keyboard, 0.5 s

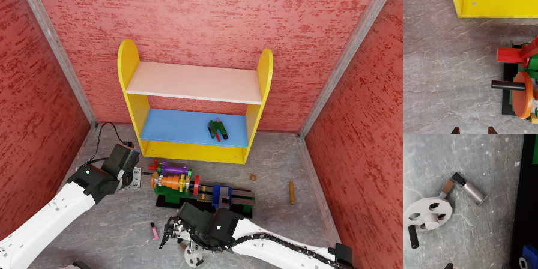R 8 728 212, -20 94 27, 6 -26 96, 39. L -227 659 382, -3 81 58, 100 4 -1, 22. Camera 882, 2 75 66, 100 -3 0

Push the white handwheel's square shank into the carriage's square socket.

R> d5 f8 s14 k6 q11 l5 x1 L> f1
